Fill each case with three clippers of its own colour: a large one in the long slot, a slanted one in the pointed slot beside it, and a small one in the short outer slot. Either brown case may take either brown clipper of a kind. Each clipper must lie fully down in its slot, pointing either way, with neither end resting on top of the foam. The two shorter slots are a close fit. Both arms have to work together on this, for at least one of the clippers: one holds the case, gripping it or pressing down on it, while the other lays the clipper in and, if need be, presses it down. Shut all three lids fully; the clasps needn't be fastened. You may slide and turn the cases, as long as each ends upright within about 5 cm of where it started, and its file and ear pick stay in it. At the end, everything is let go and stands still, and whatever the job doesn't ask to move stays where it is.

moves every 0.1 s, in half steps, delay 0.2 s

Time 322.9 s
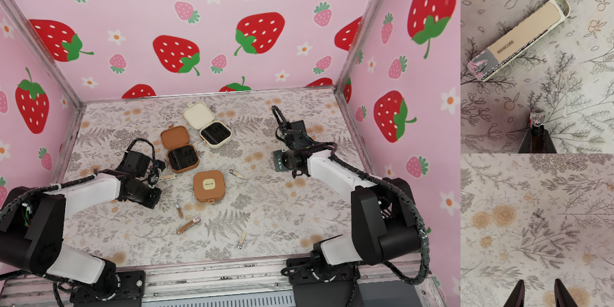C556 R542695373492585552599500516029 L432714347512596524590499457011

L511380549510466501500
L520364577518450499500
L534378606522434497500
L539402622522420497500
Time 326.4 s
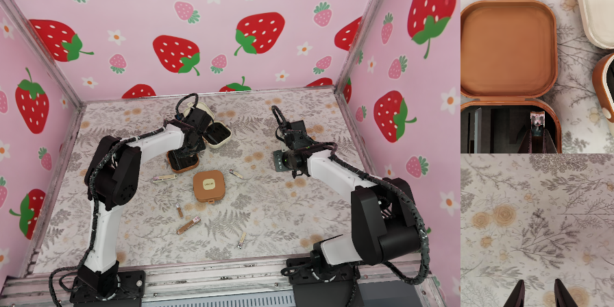C556 R542695373492585552599500516029 L458710396482588545593500537011

L502502496
L505502490
L507502486
L509502480
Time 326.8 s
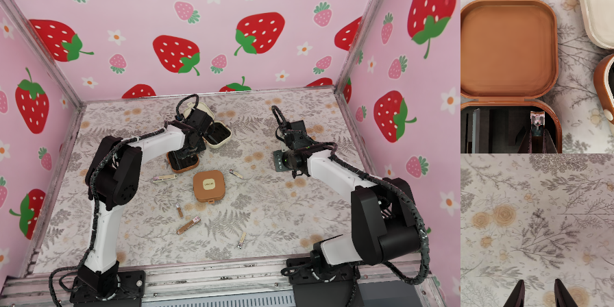C556 R542695373492585552599500516029 L458710396482587546593500537011

L511502475
L511494479
L513494475496502494500
L516496471496502494500
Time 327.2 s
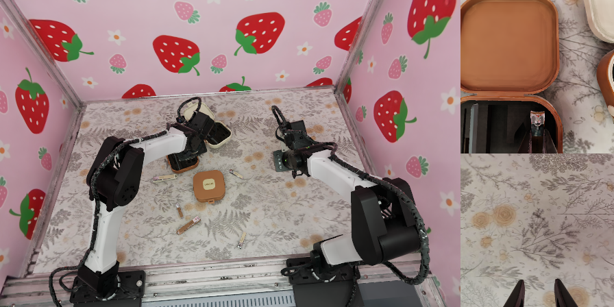C556 R542695373492585552599500516029 L458711395480586546593501538011

L516498469494502494500
L514498471492502496500
L509498476492504496500
L507498478492504496500
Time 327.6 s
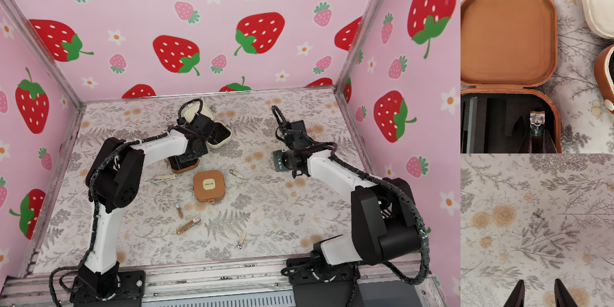C556 R542695373492585552599500516029 L459711394480585548592500538011

L507498478492504496500
L507498478492504496500
L507498478492504496500
L507498482492504496500
